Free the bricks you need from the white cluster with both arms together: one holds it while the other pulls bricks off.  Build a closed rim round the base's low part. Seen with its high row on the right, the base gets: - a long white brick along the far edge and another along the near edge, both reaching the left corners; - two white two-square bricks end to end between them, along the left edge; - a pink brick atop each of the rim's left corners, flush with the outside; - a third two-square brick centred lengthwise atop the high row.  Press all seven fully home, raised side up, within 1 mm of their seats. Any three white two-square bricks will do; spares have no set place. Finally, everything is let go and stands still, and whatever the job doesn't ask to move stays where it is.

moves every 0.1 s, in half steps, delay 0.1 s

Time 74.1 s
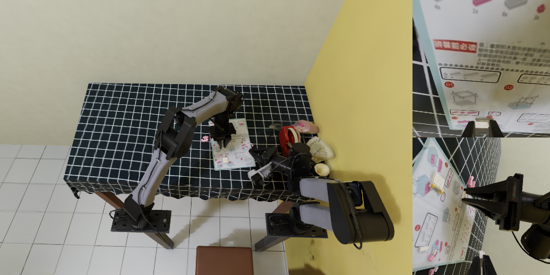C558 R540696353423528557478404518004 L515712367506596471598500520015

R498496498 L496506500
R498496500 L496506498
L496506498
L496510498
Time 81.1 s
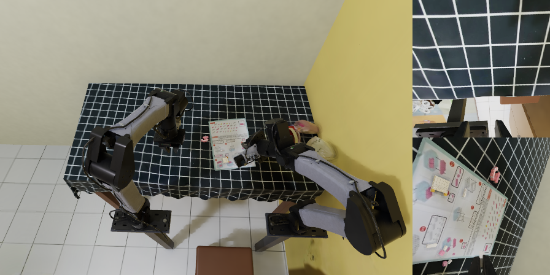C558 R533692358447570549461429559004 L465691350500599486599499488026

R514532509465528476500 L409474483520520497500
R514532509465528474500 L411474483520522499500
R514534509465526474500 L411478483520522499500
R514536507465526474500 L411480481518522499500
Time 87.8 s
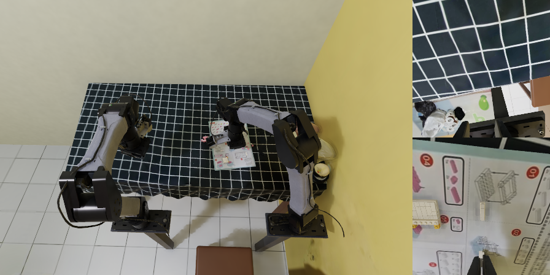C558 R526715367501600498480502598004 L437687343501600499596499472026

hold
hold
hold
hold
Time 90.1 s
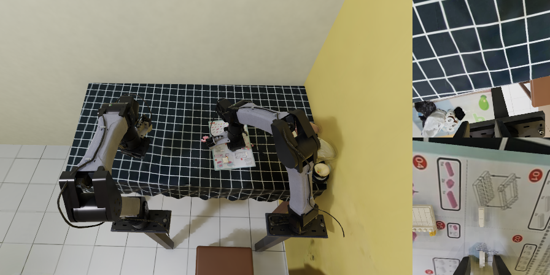C558 R526717367501600499480501598023 L437687343501600499596499472026

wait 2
R500498502500536500500
R500498502500572500500
R500498502500600500500
R500498502500616500500
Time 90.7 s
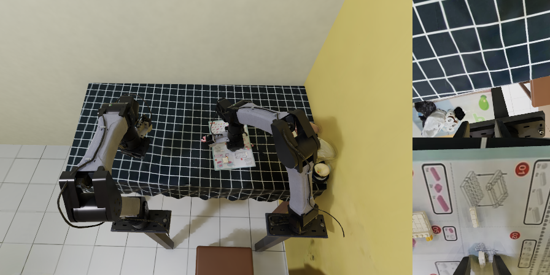C558 R526717367501600499498501600023 L437687343501600499596499472026

R500496502500622500500
R500496502500626500500
R500496502500628500500
R500496502500630500500
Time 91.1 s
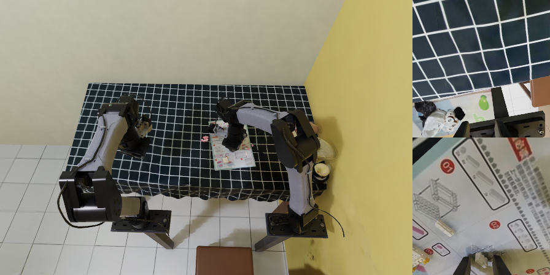C558 R526717367501600499553501585023 L437687343501600499596499472026

R498496502500632500500
R498494502500632500500
R498496504500596502500
R496496506500558502500
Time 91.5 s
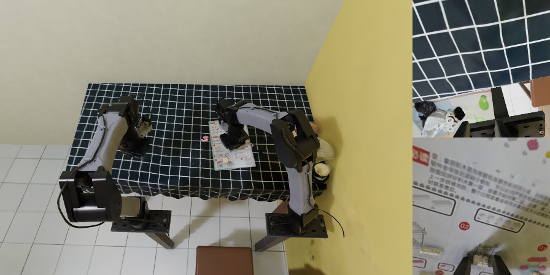C558 R526717367501600499590499544023 L437687343501600499596499472026

R496496506500530502500
R496496506500516502500
R494494506502508502500
R494492506
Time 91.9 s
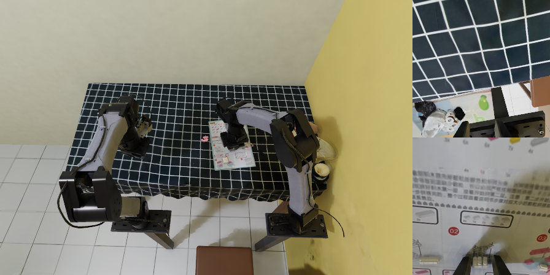C558 R526718367502600498597499522023 L437687343501600499596499472026

R494494506
R494494506
R496494506
R496494506
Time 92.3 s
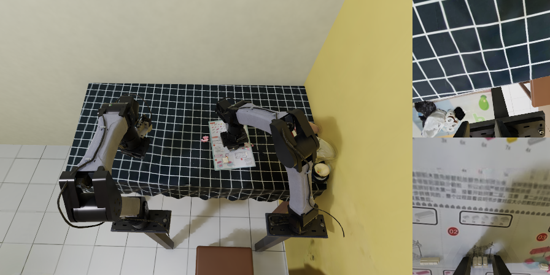C558 R526718367502600498598499521023 L437687343501600499596499472026

R494492506
R494494506
R496494506
R496492506
R494494506
R494494506
R494492506
R496494506
R496492506
R494494506
R496494506
R496492506
R494494506
R496494506
R496492506
R496494506
R494494506
R496468506
R498444504502498502500
R498446504
R498450504
R498466502
R498474502
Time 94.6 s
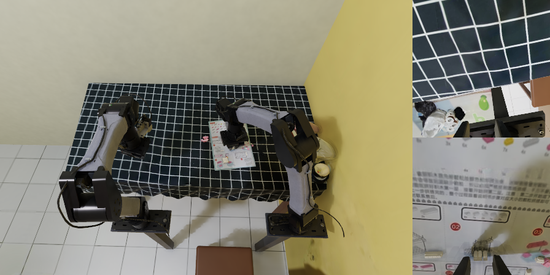C558 R526716367502600498598498521023 L437687343501600499596499472026

R498480506
R498480506
R496484506
R496486506
R496488506
R496490506
R496492506
R496494506
R498494506
R498496504
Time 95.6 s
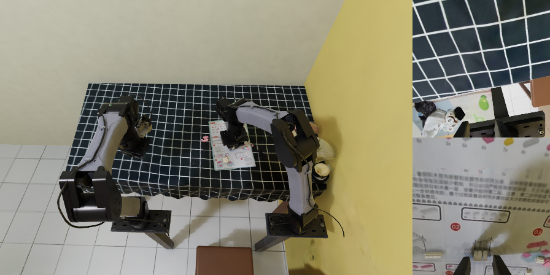C558 R526716367502600498598499521023 L437687343501600499596499472026

R498496504
R498494504
R498494504
R498494504
R498494504
R498494504
R498494504
R498494504
R498494502
R500494502
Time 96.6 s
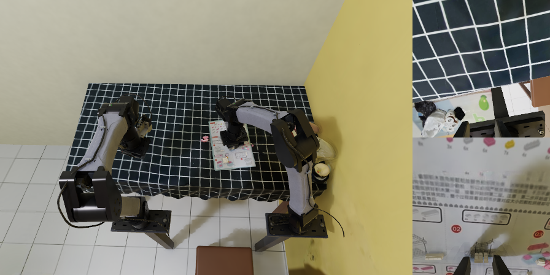C558 R526716368501600498598499521023 L437687343501600499596499472026

R500494502
R500494502
R500494500
R500494502
R500494502
R500494502
R500494502
R500492502
R500494502
R500494502
R500494502
R500494502
R500494502
R500494502
R500494502
R500496502
R500498502
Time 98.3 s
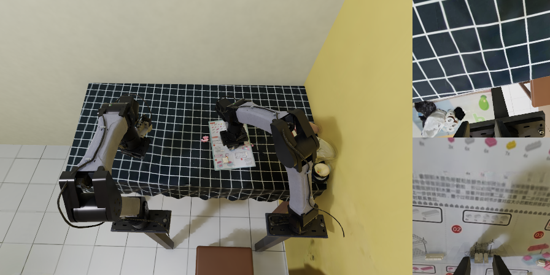C558 R526716368501600499598499521023 L437687343501600499596499472026

R498500502
hold
R500502500
R500502500
R500502500
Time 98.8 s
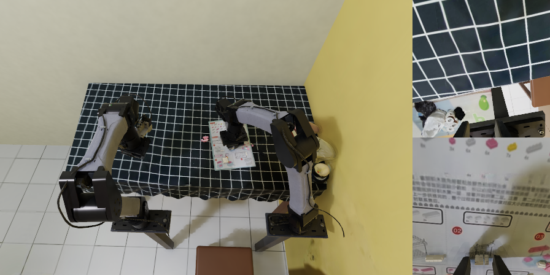C558 R526717368501600499598499522023 L437687343501600499596499472026

R500502502
hold
hold
hold
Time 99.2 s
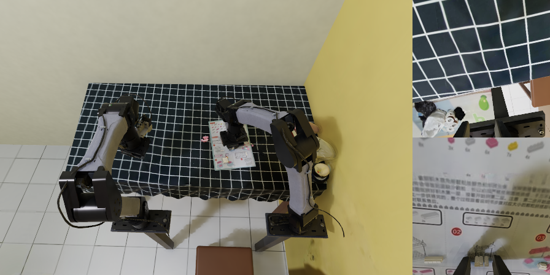C558 R526717368501600499598499522023 L437687343501600499596499472026

hold
R500500500500500500487
R500498500500500500487
R500498500500500500493
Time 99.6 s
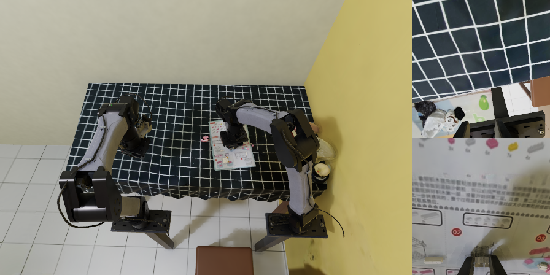C558 R526717368501600499598499522014 L437687343501600499596499472026

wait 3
R500464500
R500428500
R500426502514500503500
R498434504530500508500
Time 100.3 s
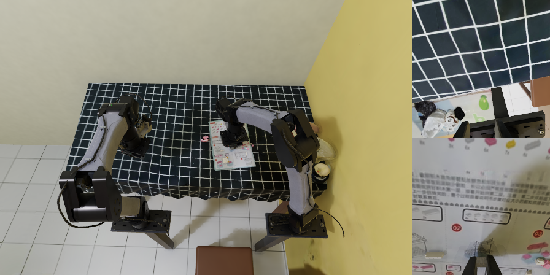C558 R526715368501600499598499522011 L437687343501600499596499472026

R502456498540502508500
R500480500546502509500
R493492514552502509500
R486488527557506511500
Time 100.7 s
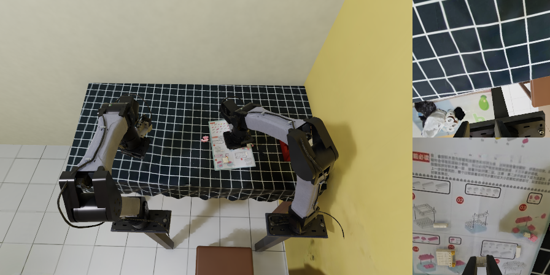C558 R528709364497599513597500524011 L437687343501600499596499472026

R484482537561506514500
R482476541563508516500
R482474541565508518500
R482472541565508520500
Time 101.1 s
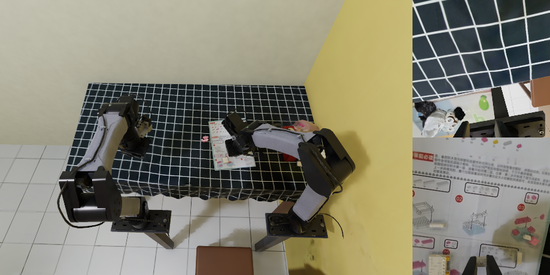C558 R529711362494594535597497525011 L437687343501600499596499472026

R482470541565508520500
R479466543567510522500
R477464545569508522500
R477462543569508524500
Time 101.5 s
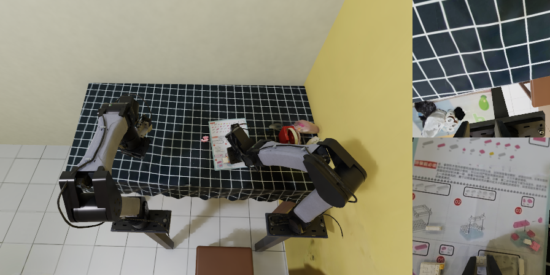C558 R529713362489583555597496525011 L437687343501600499596499472026

R477462543561508522500
R477458543553508521500
R477462543547506519500
R482476535539506514500
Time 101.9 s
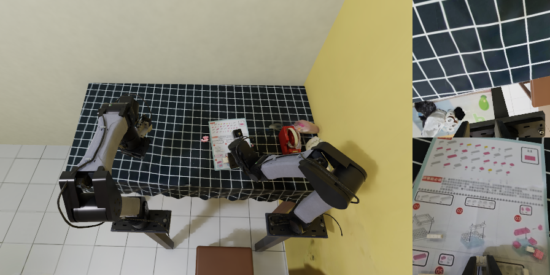C558 R528713363485568572597497523011 L437687343501600499596499472026

R487486525531506510500
R487482521525504509500
R487476521520504509500
R491478520516504507500
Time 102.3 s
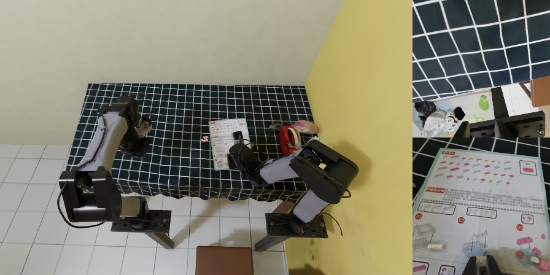C558 R527714365483560578597498523011 L437687343501600499596499472026

R493484516512504505500
R495488514510504505500
R495490512510504503500
R495490512510504503500
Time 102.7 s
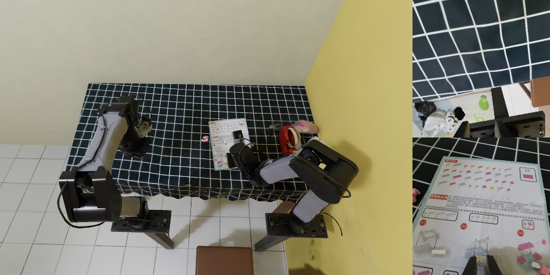C558 R527713366482558580597499523011 L437687343501600499596499472026

R497490510508504502500
R497492510508504502500
R497492510508504502500
R497492510508504502500
R497492510508504502500
R497492510508504502500
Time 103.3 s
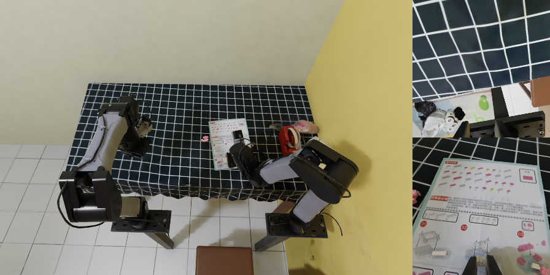C558 R527712366482557580597499523011 L437687343501600499596499472026

R498494508506504502500
R498496504
R496498502
R496498502
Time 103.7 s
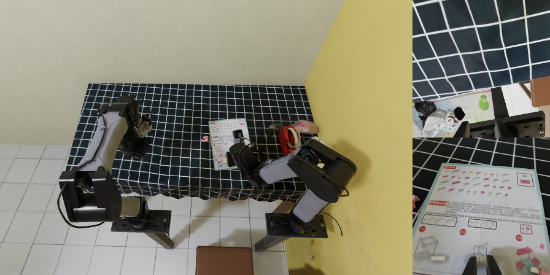C558 R527712367483555582598499521011 L437687343501600499596499472026

hold
hold
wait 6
R498502502
R498508502
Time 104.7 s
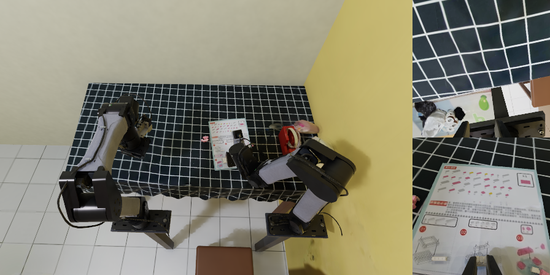C558 R527712367483555582598498521011 L437687343501600499596499472026

R498510502
R498510502
R498508502
R498508502
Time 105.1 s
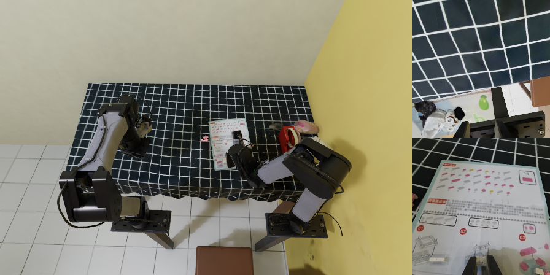C558 R526714367483555582598498521011 L437687343501600499596499472026

R498508500
R500506500
R500506500
R500506498
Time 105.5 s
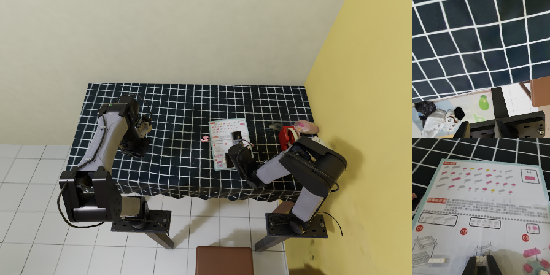C558 R526715367483555582598499521011 L437687343501600499596499472026

R502506498
R502504498
R502502498
R504504498
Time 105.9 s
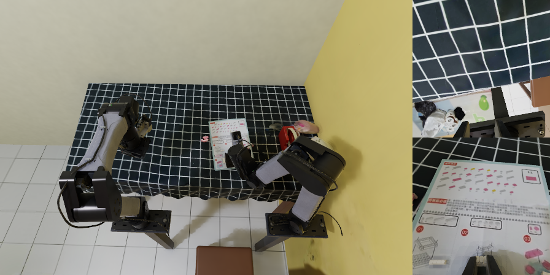C558 R526715368483554582598499521011 L437687343501600499596499472026

R504504498
R504504496
R504504496
R504504496
R504504496
R504504496
R504504496
R504504496
R502504498
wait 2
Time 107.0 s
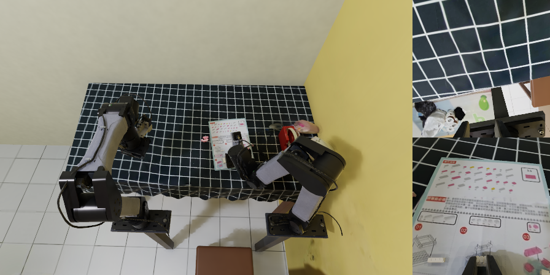C558 R526715367483555582598499521011 L437687343501600499596499472026

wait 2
R500502500
R500504500
R500506500
R500506500
R500504500
R500502502
R500502502
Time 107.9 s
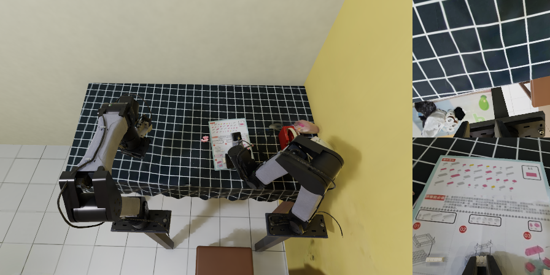C558 R526716367483555582598499521011 L437687343501600499596499472026

hold
hold
hold
hold
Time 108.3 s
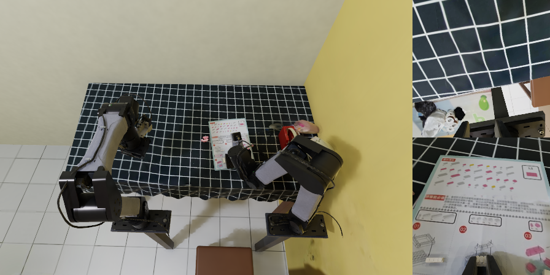C558 R526716367483555582598499521011 L437687343501600499596499472026

R500500500500500500513
R500500500500500500513
R500500500500500500507
hold
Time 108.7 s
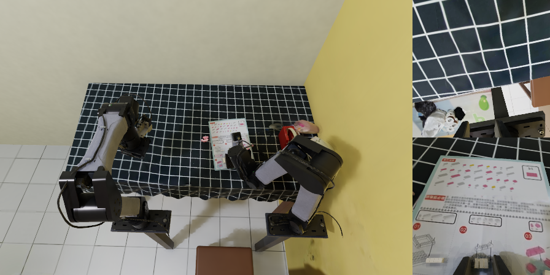C558 R526716367483555582598499521023 L437687343501600499596499472026

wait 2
R500466500
R500430500
R500430500494488492494
R496442504491474483494
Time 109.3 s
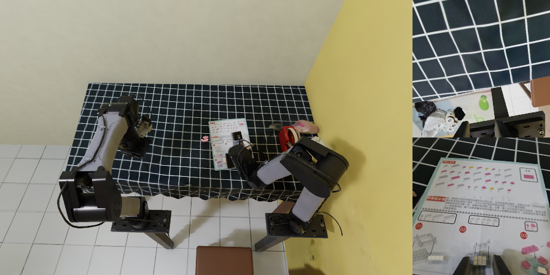C558 R526712367483555582598499521022 L437687343501600499596499472026

R496476502482462473500
R498498494476456465500
R494496492476450467500
R486488491478446469500
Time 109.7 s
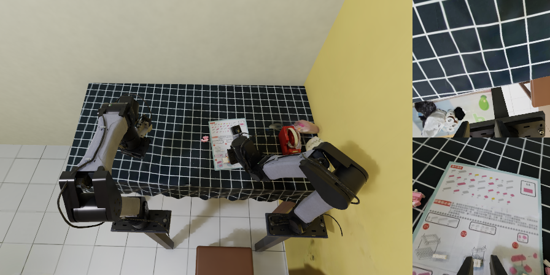C558 R527709368479562576594491533018 L437687343501600499596499472026

R488484491478446471500
R489484489478444471500
R489484487478444471500
R491484487478444471500
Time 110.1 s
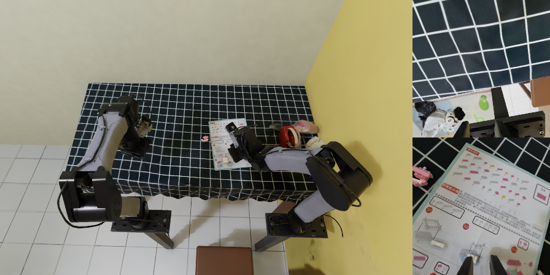C558 R527709368474572564583483553018 L437687343501600499596499472026

R491486485478444473500
R495492484476444471500
R499502480472446470500
R501508476470446468500
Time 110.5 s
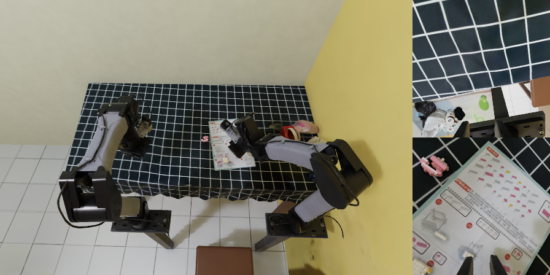C558 R526706370471580553567477571018 L437687343501600499596499472026

R504508474470446468500
R504506472470446470500
R506504472470446470500
R508502472470448470500
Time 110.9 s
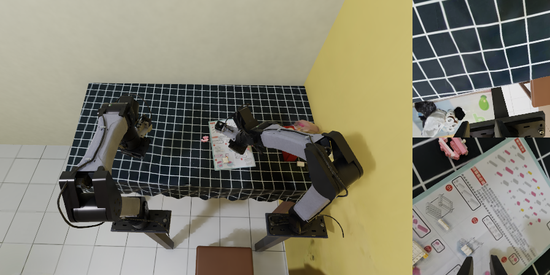C558 R525707370475589538546476586018 L437687343501600499596499472026

R510502471470448470500
R512502469468448472500
R514504469466448472500
R514504467466450470500
